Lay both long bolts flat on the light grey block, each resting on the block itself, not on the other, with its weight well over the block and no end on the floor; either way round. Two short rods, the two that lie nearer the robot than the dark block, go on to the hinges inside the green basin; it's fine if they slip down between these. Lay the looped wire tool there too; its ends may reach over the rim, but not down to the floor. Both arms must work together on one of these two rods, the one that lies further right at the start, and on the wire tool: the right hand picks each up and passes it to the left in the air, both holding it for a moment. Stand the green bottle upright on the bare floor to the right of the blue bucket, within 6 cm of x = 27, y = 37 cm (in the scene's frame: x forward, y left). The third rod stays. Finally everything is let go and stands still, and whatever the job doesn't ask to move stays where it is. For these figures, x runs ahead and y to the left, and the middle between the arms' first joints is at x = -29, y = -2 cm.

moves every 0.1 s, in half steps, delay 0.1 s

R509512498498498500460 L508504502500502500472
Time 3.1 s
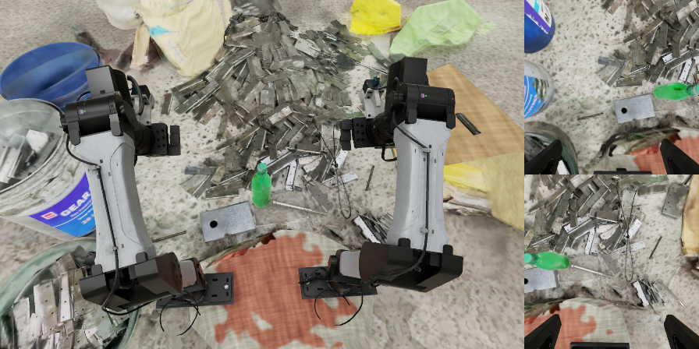C560 R565633351498590543600499506095 L443633345498589546600499506095

R517524496496494499460 L514510501500504500472
R533544491494490499460 L526518502502506500484
R541556489494484501479 L538522504504508501500
R544562487496478501488 L544518504508510500500
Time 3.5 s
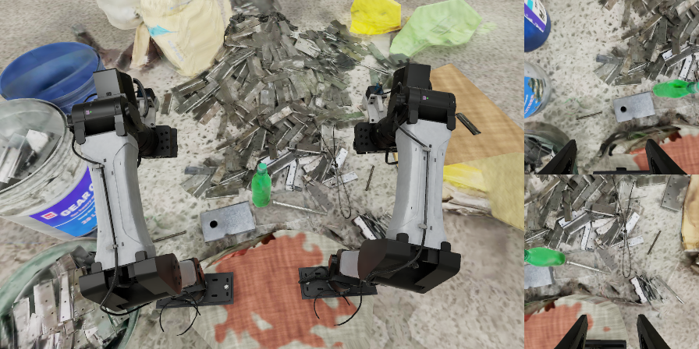C560 R571641350498593538600500506036 L446637345500590544600499502067

R541558489498474500500 L544514506510508500500
R539556492500470498500 L541514507510508500500
R538556494500470498500 L543514509508506500500
R540558495500470498500 L541516509508506500500
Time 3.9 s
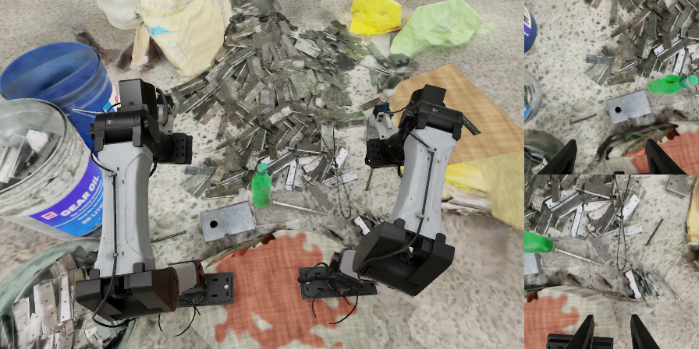C560 R579652346496594533599500513035 L454642346503589545600499495067

R540562495498470500500 L541516509508506500500
R542568495496470499500 L541516509510506500500
R542570495494472501500 L541514509510506500500
R543570493494472499500 L541514511510506500500
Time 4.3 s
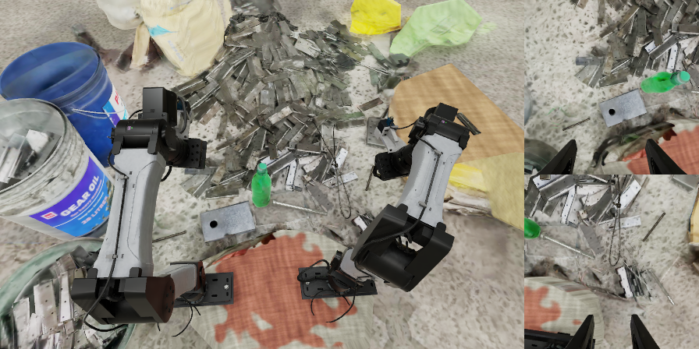C560 R588662344494596528597500522035 L461646347506589545599499489067

R544568493496472499500 L541516511511506498500
R545568491496472499500 L541516511511506498500
R545570491496472499500 L541516509511506498500
R545572490494472499500 L543512511511506498500
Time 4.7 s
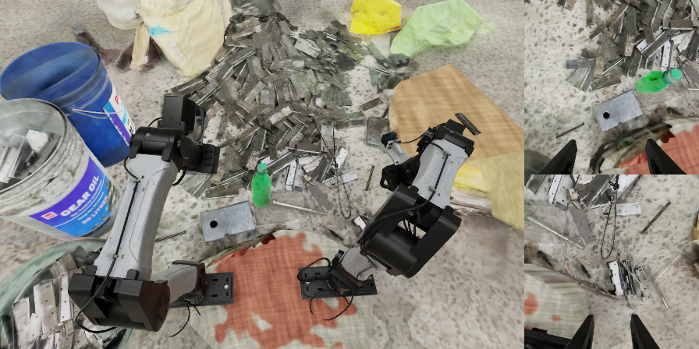C560 R596674342492597523595500531035 L468652347509588546598499483067

R543572489494474499500 L543512511511506498500
R546572488493474496500 L543514511511506498500
R549572484493474496500 L543516511509506498500
R549574482491476496500 L543516511509506498500
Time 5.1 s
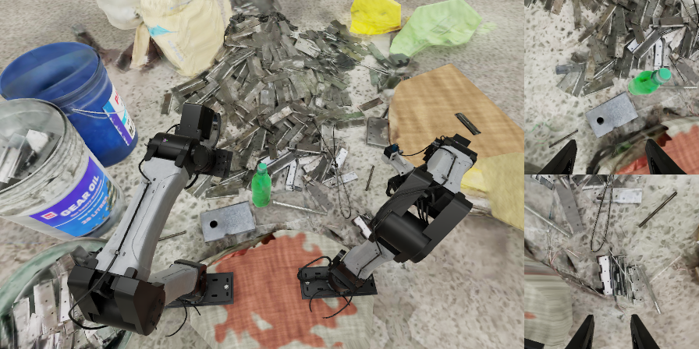C560 R604685341491598520591500541035 L475656348511588547597500477067

R551574481491476496500 L542514513509508496500
R549576480491476496500 L542518513509508498500
R549576480491476496500 L542522513509508498500
R547576480489476495500 L546524514507508497500
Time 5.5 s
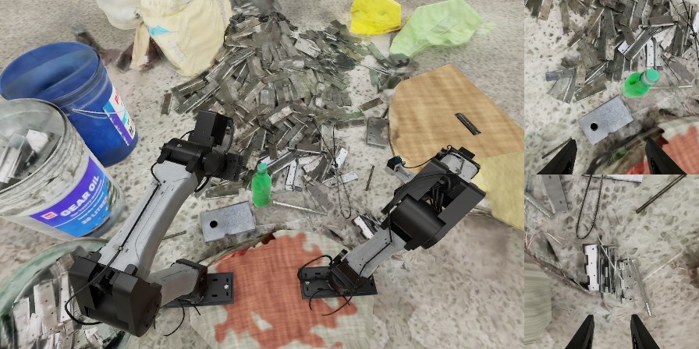C560 R614696339492599515587499549035 L482660349515586548596500470067

R547576480489476495500 L546524514507506497500
R547574480489476495500 L546522516507506497500
R552572479491476494500 L546522514507506497500
R557568482491476494500 L544524516507508497500
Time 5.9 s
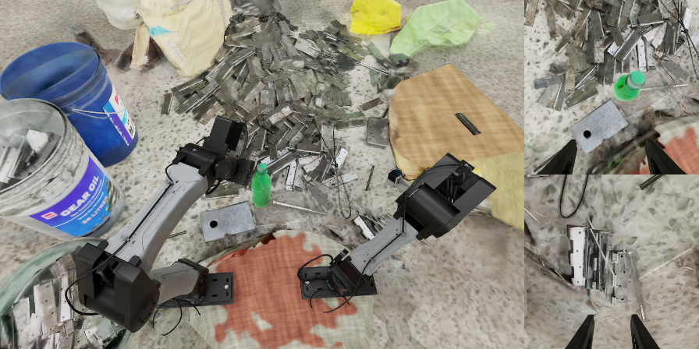C560 R621709335493599509582501557035 L490664350518586548594500465067

R561564485492476492500 L544526516507508497500
R560564487492476492500 L541526517507508497500
R551562485491478494500 L539524519507508497500
R536546485493482496500 L527516516507504497500
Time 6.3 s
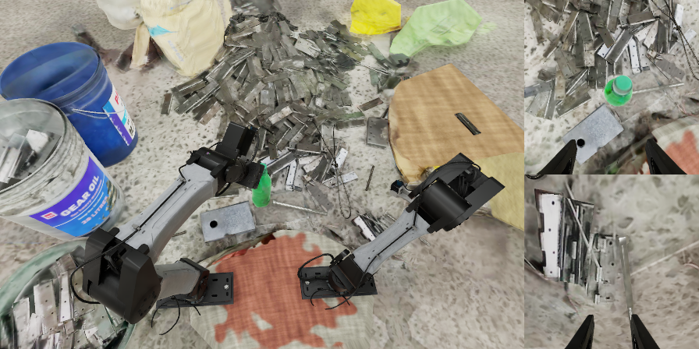C560 R630720334497600505577499564035 L496670351521585548591500460067

R528540486493484496500 L521514517507504497500
R523534489494486499500 L519512516505504497500
R521534488494488499500 L519514515505504497500
R517532487494490501500 L518514512502506498500
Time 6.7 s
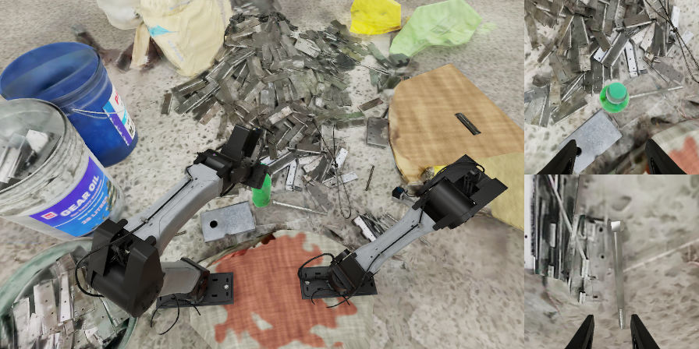C560 R635725333500600503573498569035 L498672353522584549591500459067

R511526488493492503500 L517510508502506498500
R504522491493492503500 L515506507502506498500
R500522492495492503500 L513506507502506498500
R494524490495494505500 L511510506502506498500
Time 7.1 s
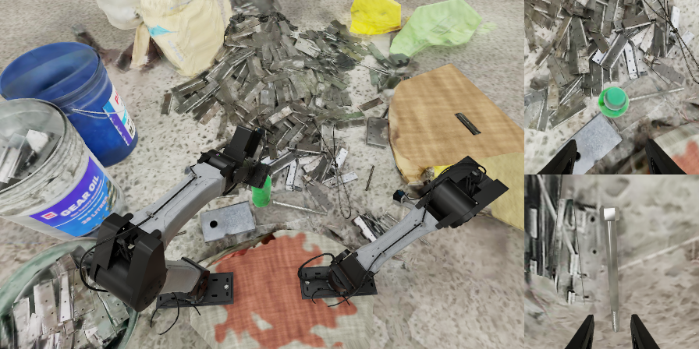C560 R638728332502600502571497571035 L499673354523584550591501458067

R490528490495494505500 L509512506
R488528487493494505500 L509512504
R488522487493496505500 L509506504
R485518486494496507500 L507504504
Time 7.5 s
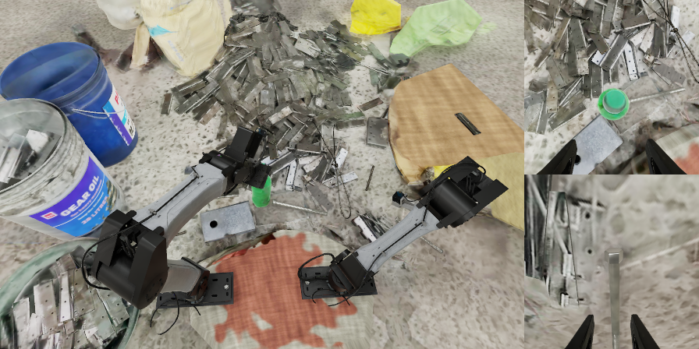C560 R639730333504600502570496572035 L500675355523584550590501457067

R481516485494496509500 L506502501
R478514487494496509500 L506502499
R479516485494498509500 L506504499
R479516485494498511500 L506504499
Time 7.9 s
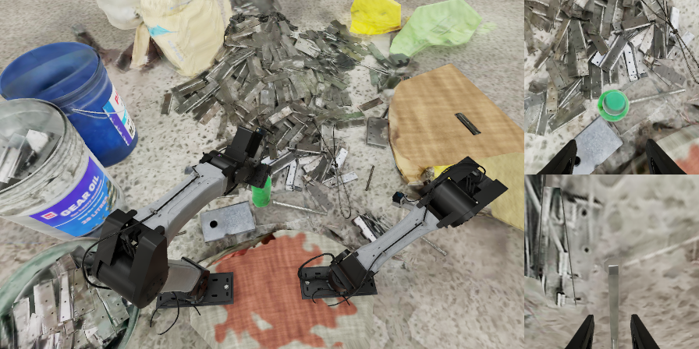C560 R639730333504600503569495572035 L500675355523583550590501457067

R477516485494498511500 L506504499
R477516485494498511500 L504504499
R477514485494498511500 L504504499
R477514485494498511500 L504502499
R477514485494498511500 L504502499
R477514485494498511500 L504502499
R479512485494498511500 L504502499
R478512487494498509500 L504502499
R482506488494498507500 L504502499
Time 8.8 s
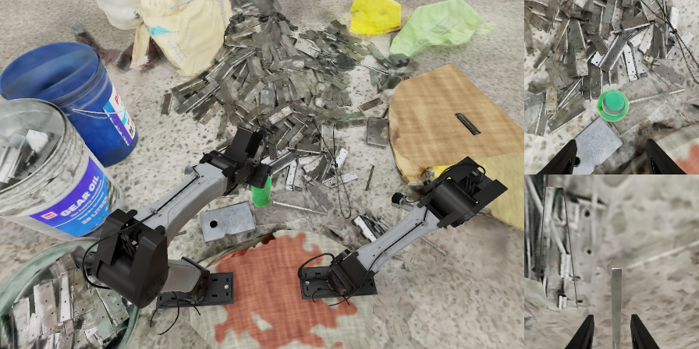C560 R638732332502600501569497572035 L500675355524583550590501456067

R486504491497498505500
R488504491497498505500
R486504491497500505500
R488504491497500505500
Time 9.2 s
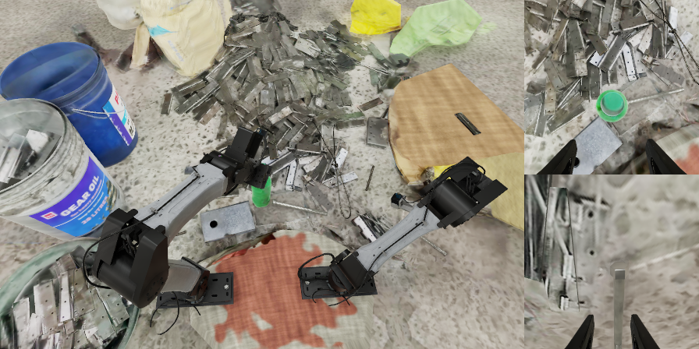C560 R638732332502600501569498573035 L500675355524583550590500456067

R488504491497500505500
R487502493497500505500
R488502491497500505500
R488502491497500505500
R488502491497500505500
R488502491497500505500
R499494485497500505500 L507524516
R510484482 L514550530
R528480475 L517560534
R544476477 L517550534
R548494478 L517524534507500495500
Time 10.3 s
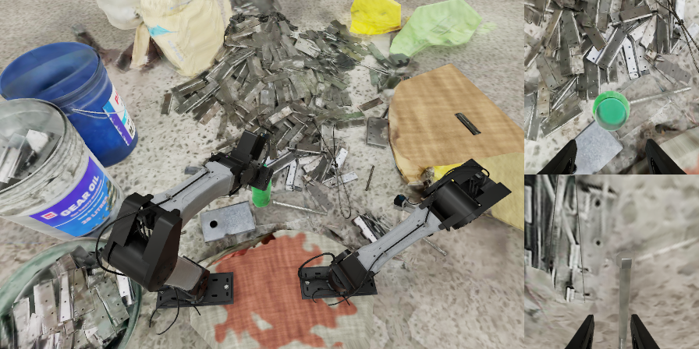C560 R641730328501600500569499572035 L502686358523586546589501455067

R542512478 L515512532509500496500
R529526480 L511508525507500495500
R522528482 L506510520
R516530491 L505508515
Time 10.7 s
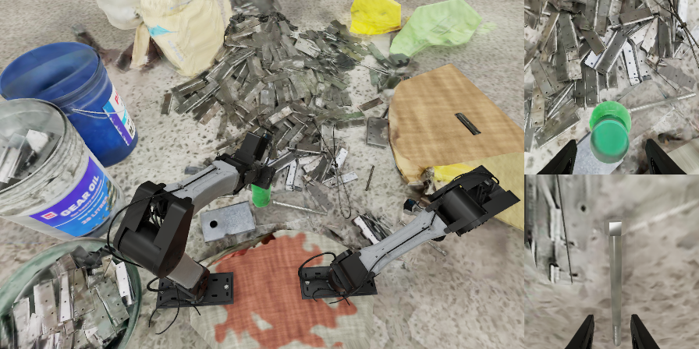C560 R647733325500600500570501572035 L504688362524584549589500455067

R513534499 L503506513
R511534505 L502504511
R513532507 L500504508
R516524510503500495500 L499502506
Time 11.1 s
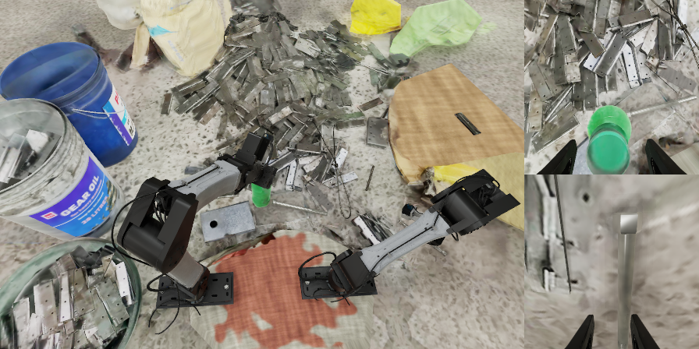C560 R646739323497600498569503572035 L505689363525583549589500455067

R518518510503500495500 L497500503
R515514507 L497500503
R515510507 L497500503
R514506509503500495500 L497500503
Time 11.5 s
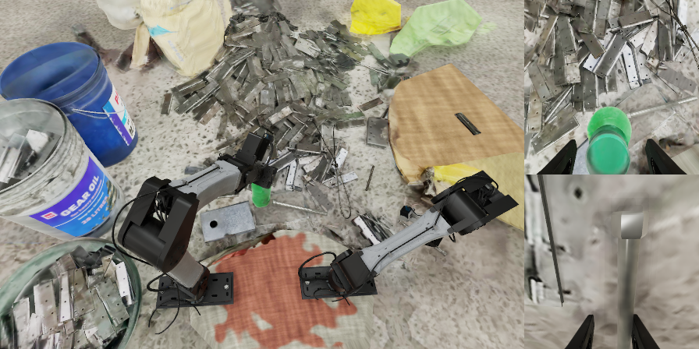C560 R646741323497600499569503572035 L505689363525583550589500455067

R514504509503500495500 L497500503
R515504507503500495466 L497500503500498500460
R513504507501500496466 L498500502500500500460
R509504504500500498487 L498500502500500500470
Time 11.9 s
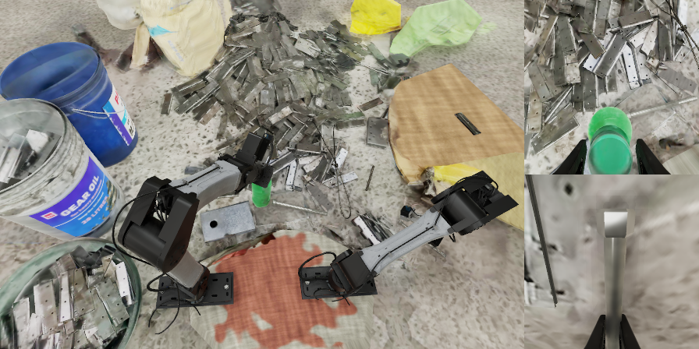C560 R647742324499600499569501572011 L505690363525583549589500455042

R507504506500500498490 L498498502500500500478
R507504506500500498490 L500498502500500500478
R507504504500500498490 L500498502500500500478
R507490504 L500490500
R507476504 L500480502
R499450506 L498462502
R492424507500496498490 L493444503500498500490
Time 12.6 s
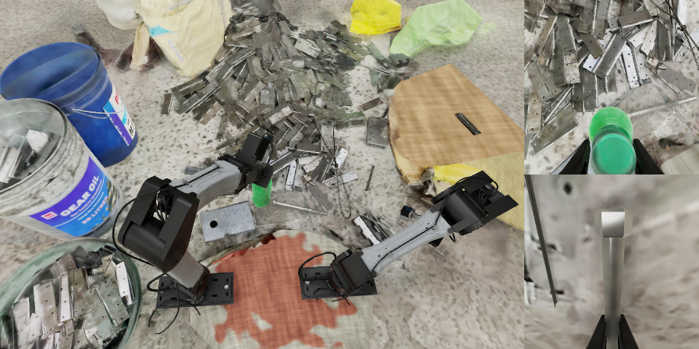C560 R647741324498600499569502572012 L505689363525584549589500454042

R479404510500494498490 L490428508502496500490
R477388513503492495490 L483420513504494499490
R467396519504488493490 L472420514504490499490
R453410520503486495490 L464426515504488499490
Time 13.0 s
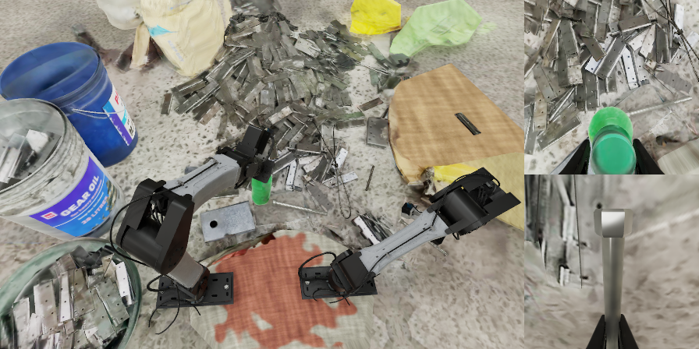C560 R643730324498600499567502574012 L504682364524584549590500456042

R438430521502484498490 L458436515502488500490
R434440520500484498490 L453440516502488500490
R429450523503484497490 L449446519502486500490
R429456525503484495490 L447450519502486498490
